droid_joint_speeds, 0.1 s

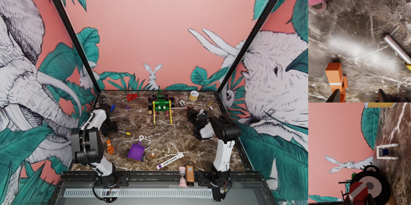R joints 10 118 36 78 -4 90, 470 -215 90, 97 23 -9, -9 0 -100, 17. L joints 10 93 65 -68 2 -16, 254 341 76, -9 -5 -99, 43 -90 0, 46. Camera -118 71 880, 63 -2 -77, 0 -100 2

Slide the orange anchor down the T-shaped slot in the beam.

[0.00, 0.00, 0.00, 0.00, 0.00, 0.00, 1.00, 0.25, 0.16, 0.08, -0.08, -0.01, 0.20, 0.49]
